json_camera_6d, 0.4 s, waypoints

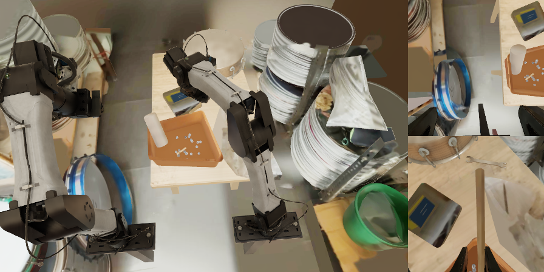R -3 -151 896, 25 6 97, 87 43 -25, 19. L -328 -70 679, -1 9 100, 100 -8 2, 92. Camera 833, -1 -54 -84
{"right": {"position": [-0.003, -0.151, 0.896], "rotation": [0.429, -0.901, -0.056, 0.867, 0.429, -0.253], "gripper": 0.019}, "left": {"position": [-0.328, -0.070, 0.679], "rotation": [-0.081, -0.993, 0.089, 0.997, -0.080, 0.016], "gripper": 0.092}}

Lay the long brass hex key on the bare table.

{"right": {"position": [0.039, -0.207, 0.970], "rotation": [0.268, -0.945, 0.187, 0.962, 0.252, -0.108], "gripper": 0.000}, "left": {"position": [-0.328, -0.070, 0.679], "rotation": [-0.081, -0.993, 0.088, 0.997, -0.080, 0.016], "gripper": 0.092}}
